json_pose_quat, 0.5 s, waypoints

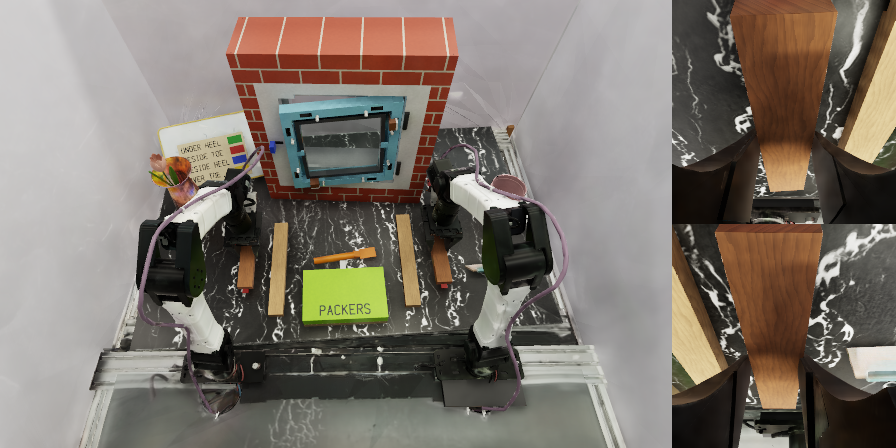R 303 -250 50, 3 -1 -100, 3 -100 1, 39. L 300 272 48, 8 0 -100, 2 -100 0, 39. Camera -179 -1 964, 52 3 -85, -1 -100 -4
{"right": {"position": [0.303, -0.250, 0.050], "rotation": [0.003, 1.000, 0.013, 0.015], "gripper": 0.039}, "left": {"position": [0.300, 0.272, 0.048], "rotation": [0.001, -0.999, -0.008, -0.041], "gripper": 0.039}}

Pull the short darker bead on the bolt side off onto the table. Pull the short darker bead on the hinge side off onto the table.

{"right": {"position": [0.299, -0.253, 0.026], "rotation": [0.003, 1.000, 0.009, 0.001], "gripper": 0.000}, "left": {"position": [0.290, 0.273, 0.021], "rotation": [-0.008, -1.000, -0.008, -0.009], "gripper": 0.000}}
